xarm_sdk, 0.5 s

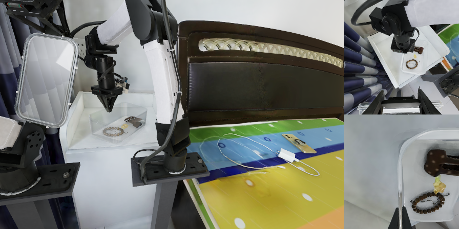R 284 11 148, -7 -5 -100, -64 -77 9, 3. L 149 107 412, 57 -35 -74, -49 -87 3, 45. Camera -320 -37 440, 84 -30 -45, -27 -95 14
right.set_servo_cartesian([284.1, 11.3, 148.1, 175.0, 1.1, -39.9])
right.set_gripper_position(24)
left.set_servo_cartesian([149.5, 107.2, 411.8, 177.5, -42.2, -27.9])
left.set_gripper_position(418)

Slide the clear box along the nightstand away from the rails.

right.set_servo_cartesian([295.2, 6.3, 140.7, 176.0, 0.4, -45.7])
right.set_gripper_position(0)
left.set_servo_cartesian([150.2, 108.7, 429.1, 180.0, -45.8, -29.7])
left.set_gripper_position(251)
